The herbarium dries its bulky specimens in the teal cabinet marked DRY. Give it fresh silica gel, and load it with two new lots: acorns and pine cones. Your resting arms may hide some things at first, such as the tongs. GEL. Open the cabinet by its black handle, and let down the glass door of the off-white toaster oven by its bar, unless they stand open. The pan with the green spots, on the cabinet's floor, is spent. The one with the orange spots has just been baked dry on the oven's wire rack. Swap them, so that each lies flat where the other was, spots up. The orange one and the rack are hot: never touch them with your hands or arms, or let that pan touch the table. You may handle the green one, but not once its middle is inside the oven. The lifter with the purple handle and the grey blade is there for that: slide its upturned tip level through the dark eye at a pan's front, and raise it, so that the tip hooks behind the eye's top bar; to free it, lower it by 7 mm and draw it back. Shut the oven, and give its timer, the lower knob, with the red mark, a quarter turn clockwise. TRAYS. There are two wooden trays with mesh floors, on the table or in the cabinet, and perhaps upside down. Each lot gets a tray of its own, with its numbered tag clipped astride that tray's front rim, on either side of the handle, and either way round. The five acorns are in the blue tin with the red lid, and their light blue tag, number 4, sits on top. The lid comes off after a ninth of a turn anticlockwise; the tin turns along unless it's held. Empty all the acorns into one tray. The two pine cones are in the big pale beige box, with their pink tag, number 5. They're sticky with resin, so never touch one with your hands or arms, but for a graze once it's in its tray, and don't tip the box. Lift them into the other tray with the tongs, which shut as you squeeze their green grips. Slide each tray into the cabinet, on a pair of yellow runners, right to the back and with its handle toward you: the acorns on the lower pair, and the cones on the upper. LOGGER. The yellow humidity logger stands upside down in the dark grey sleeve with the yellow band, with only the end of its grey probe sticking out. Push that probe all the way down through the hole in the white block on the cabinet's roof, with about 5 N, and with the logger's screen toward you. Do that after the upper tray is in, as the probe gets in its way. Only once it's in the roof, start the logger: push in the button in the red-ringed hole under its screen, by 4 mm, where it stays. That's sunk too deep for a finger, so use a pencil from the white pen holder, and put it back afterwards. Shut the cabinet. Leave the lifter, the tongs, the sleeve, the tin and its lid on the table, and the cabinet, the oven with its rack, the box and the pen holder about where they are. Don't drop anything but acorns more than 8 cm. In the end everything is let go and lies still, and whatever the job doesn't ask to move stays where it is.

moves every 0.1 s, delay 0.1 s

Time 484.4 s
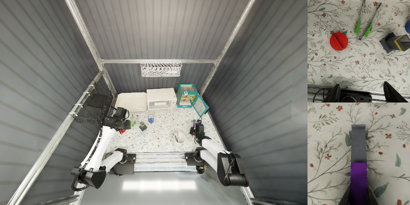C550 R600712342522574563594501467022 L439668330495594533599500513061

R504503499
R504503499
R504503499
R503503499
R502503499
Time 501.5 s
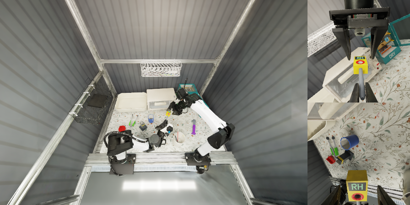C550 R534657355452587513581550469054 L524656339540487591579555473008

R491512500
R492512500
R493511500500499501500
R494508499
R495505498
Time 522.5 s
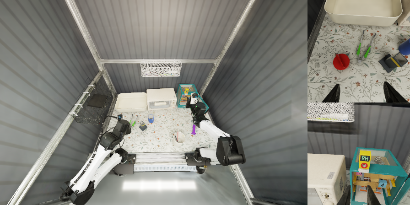C550 R580648388491510599599495509025 L439666331489571570599502514061

R489531456478488492500
R490531459479489493500
R489530456479488493500
R488531455478488492500
R489526458480489493500
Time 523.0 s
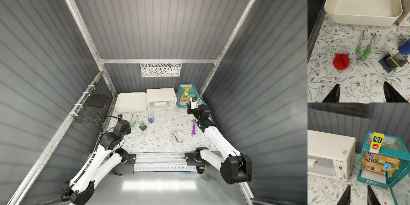C550 R577652374481530593597490523025 L439666331489571570599502514061

R489519456481488493500
R488518454481488493500
R488517456482488493500
R487518453482488493500
R487519451481487493500
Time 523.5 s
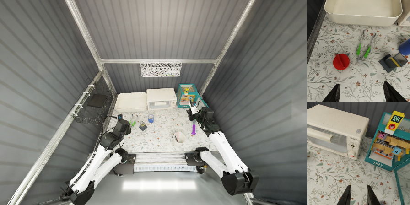C550 R574655360474549583592487537025 L439666331489571570599502514061

R489518454482488494500
R489517452482488493500
R489517449481488493500
R490516453482489493500
R492516452482490493500
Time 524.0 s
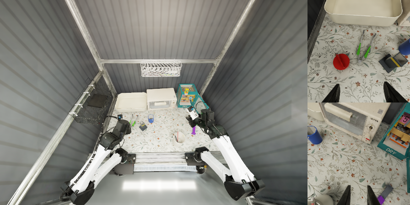C550 R569658345468566568585487552025 L439666331489571570599502514061

R493517450481490492500
R495516453483491492500
R497515452483491491500
R499514453483492491500
R499513455483493492500
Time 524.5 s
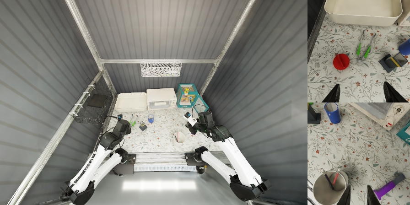C550 R565660329465579550574491567025 L439666331489571570599502514061

R503511467487498494500
R504511472488500495500
R504510476490500495500
R503508477491499495500
R503507480492500496500
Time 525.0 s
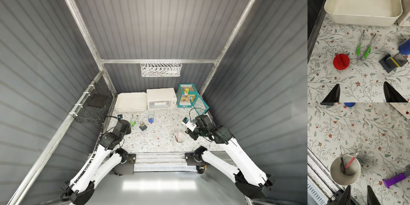C550 R563662319466587537567496574025 L439666331489571570599502514061

R504507483492501496500
R504506485493501496500
R503506486493501496500
R503506486494500497500
R503506487494500497500
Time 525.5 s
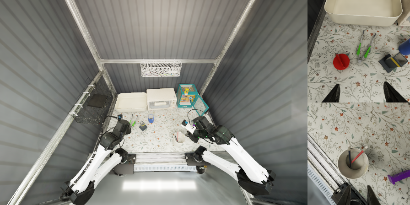C550 R562663314467590530564498576025 L439666331489571570599502514061

R504505489495501497500
R504504492496501497500
R504503495497502498500
R504503496498502498500
R504503496498502498500
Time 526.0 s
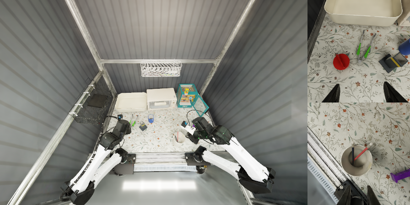C550 R562663312468591527564500577025 L439666331489571570599502514061

R504503496498502498500
R504503497
R503502498
R501502499
hold
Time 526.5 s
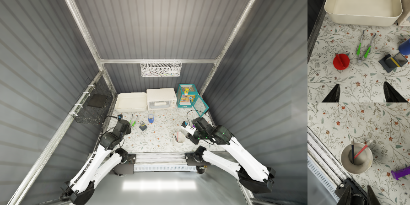C550 R563664311470592526565500576025 L439666331489571570599502514061

hold
hold
R496506509493501501500
R492512518487503502500
R488516525482504502500
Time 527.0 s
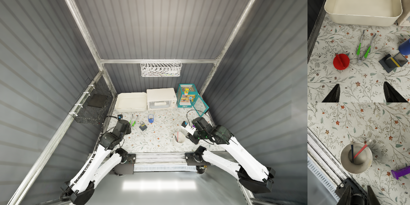C550 R564666313472593522569503572025 L439666331489571570599502514061

R481516526481500505500
R482506517488497507500
R482503516490498508500
R484500514492499508500
R485503516490500507500
